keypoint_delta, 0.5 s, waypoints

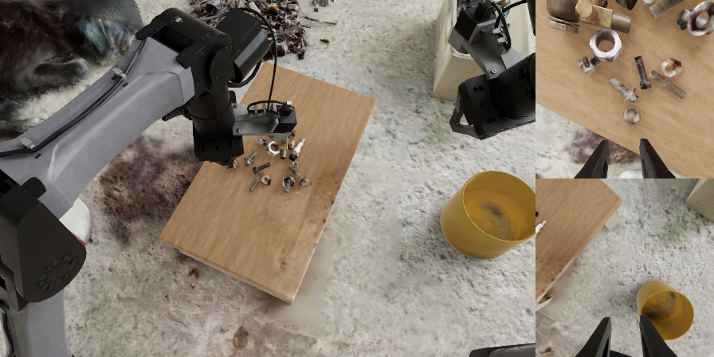R 261 447 317, -12 95 30, 94 1 34, 28. L -74 562 338, 5 100 7, 13 6 -99, 30. Camera 723, -1 89 46, 100 1 0

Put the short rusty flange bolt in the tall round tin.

R500500499504500503496499500 L514506495501499494500500503
